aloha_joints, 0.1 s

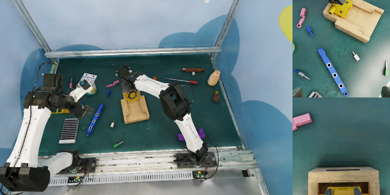R joints 43 129 104 -39 15 29, 427 25 75, 49 9 -87, 17 -99 -1, 24. L joints -3 61 67 -69 26 41, 226 219 245, 38 -45 -81, -77 -64 -1, 91. Camera -196 -40 946, 54 -3 -84, -5 -100 0
[-0.052, 1.069, 1.174, -1.212, 0.451, 0.717, 1.00, 0.749, 2.252, 1.822, -0.685, 0.269, 0.509, 0.26]

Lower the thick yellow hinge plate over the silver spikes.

[-0.052, 1.069, 1.174, -1.212, 0.451, 0.717, 1.00, 0.748, 2.261, 1.800, -0.662, 0.265, 0.502, 0.14]
